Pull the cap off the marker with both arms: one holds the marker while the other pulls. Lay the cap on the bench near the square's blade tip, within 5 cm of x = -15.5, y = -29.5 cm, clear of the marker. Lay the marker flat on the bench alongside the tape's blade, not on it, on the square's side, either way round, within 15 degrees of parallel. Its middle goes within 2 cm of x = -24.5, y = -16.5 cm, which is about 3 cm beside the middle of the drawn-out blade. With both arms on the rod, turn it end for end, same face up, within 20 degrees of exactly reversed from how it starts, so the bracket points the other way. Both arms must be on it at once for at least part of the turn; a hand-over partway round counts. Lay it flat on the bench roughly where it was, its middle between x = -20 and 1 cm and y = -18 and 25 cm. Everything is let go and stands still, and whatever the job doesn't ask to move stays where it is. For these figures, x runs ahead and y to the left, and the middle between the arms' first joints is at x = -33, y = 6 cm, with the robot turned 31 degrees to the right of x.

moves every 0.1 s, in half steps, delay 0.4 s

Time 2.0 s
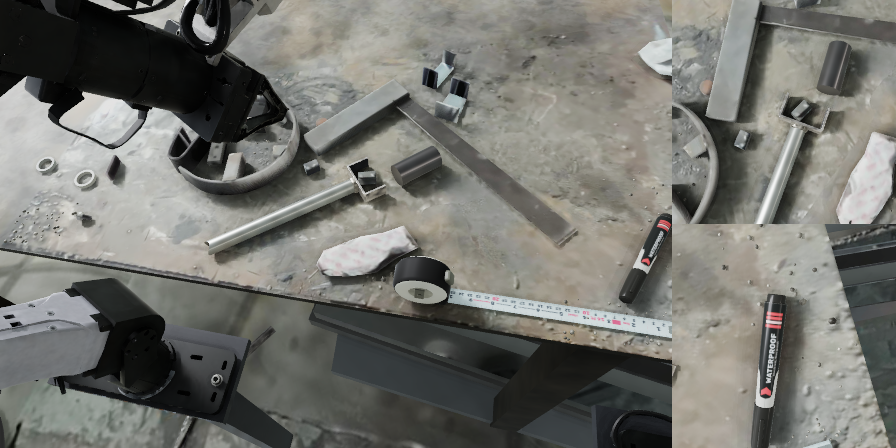C559 R583603311515596523585499447052 L477580335547576545569499428041

R495514504503510497500 L512496493505504496500
R494514505503510497500 L510496494505504496500
R495514504503510497500 L510496494505504496500
R498510504503508497500 L509494495503502495500
R501504504503506497500 L506492498503502495500
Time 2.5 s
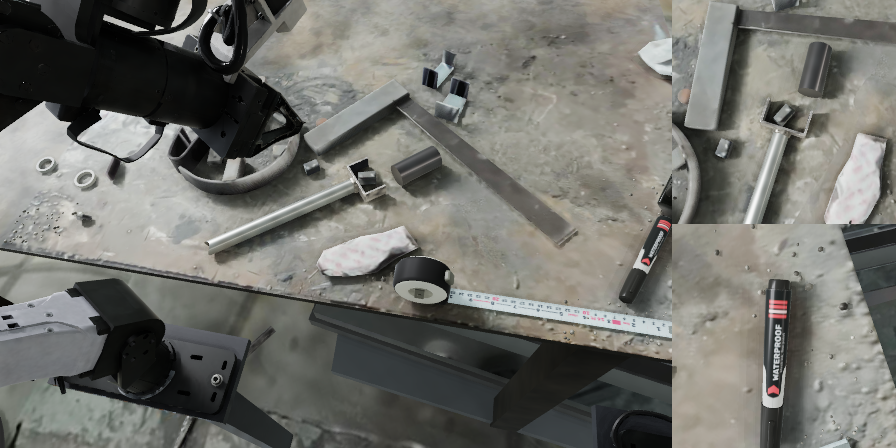C559 R581608310515597520582499443052 L481582333550575543566499425041

R502500506503506497500 L503492497
R502498509503504497500 L503492497
R502498509503504497500 L503492497
R502498509505504496500 L502492499
R502496506 L502494499
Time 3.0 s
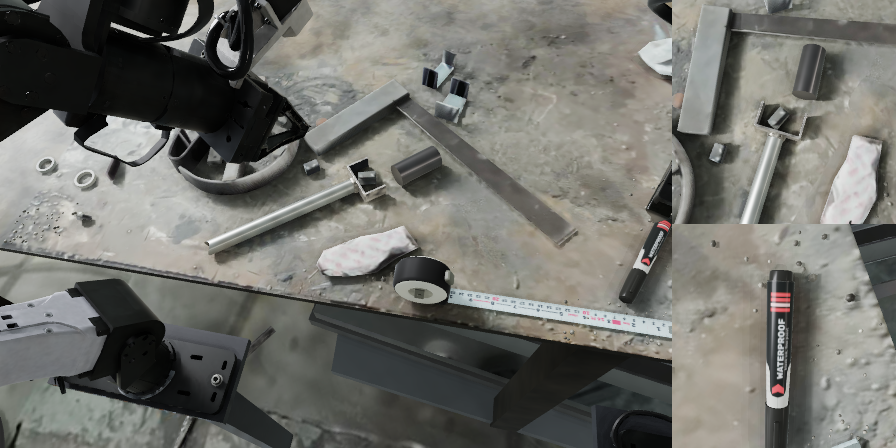C559 R580611310516597519580499441052 L482583332551575543565499424041

R503496503 L502496499
hold
hold
hold
hold
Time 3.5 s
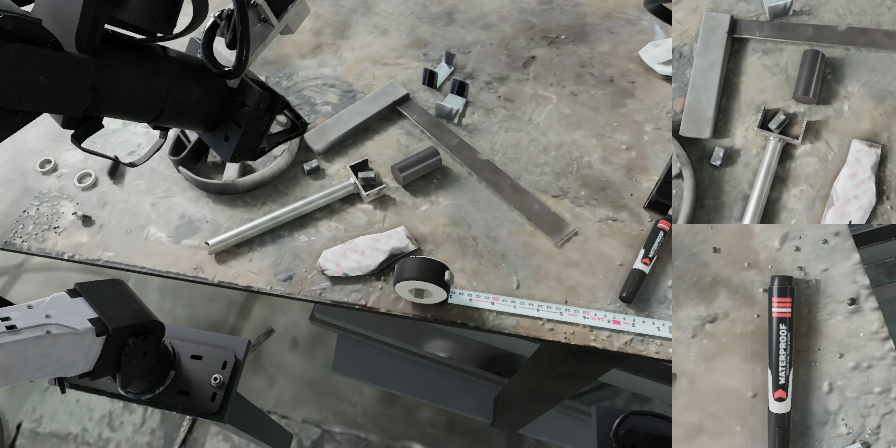C559 R580611310517596520580499439052 L482582332552573544565499424041

R501500504495500504500
R504498507492500506500
R510500518482500515500
R513494531475498526500
R510506541471496534500
R506520542470492538500
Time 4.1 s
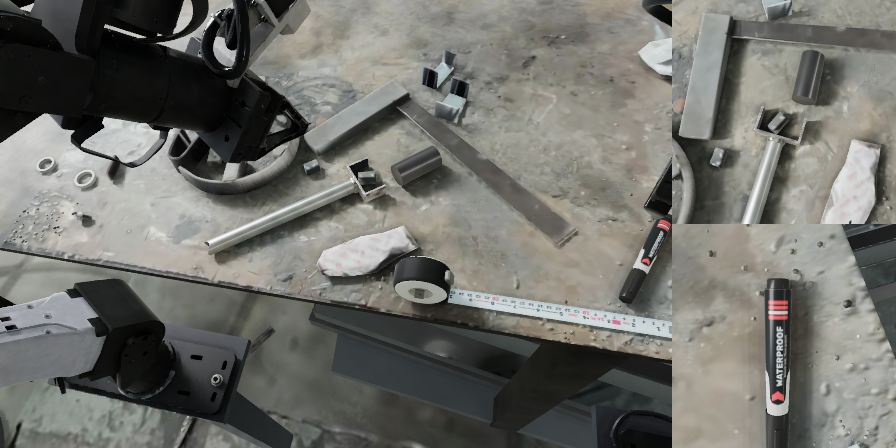C559 R580611310518596519579497439052 L482582332552573544565499424041

R504542539471492540500
R502556537474492537500
R499562530481492534500
R496564527489494527500
R494556524497496521500
